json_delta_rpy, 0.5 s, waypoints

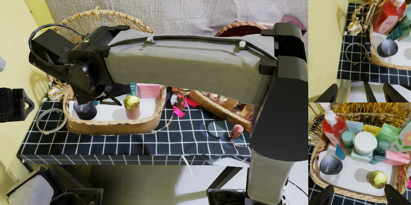R 253 134 192, 66 12 -74, 25 -97 6, 82. L 173 337 202, 59 5 -80, 9 -100 0, 73. Camera -90 0 551, 62 1 -78, 1 -100 0

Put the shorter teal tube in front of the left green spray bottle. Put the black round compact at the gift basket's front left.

{"right": {"position": {"x": -16.0, "y": -15.7, "z": 19.3}, "rotation": {"roll": 1.8, "pitch": 1.8, "yaw": 6.2}, "grip": 1.00}, "left": {"position": {"x": 0.0, "y": 0.0, "z": 0.1}}}
